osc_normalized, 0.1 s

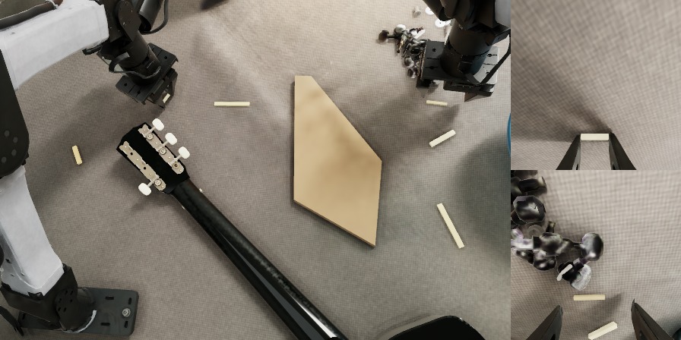R 377 -189 30, -2 -2 -100, -17 -99 2, 61. L 389 307 13, 0 -1 -100, 87 -49 0, 24. Camera 8 -6 706, 32 17 -93, 7 -98 -16

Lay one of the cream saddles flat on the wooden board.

[0.000, 0.000, 0.000, 0.000, 0.000, 0.000, -0.33, 0.011, -0.017, 0.087, -0.014, -0.050, -0.014, 0.63]
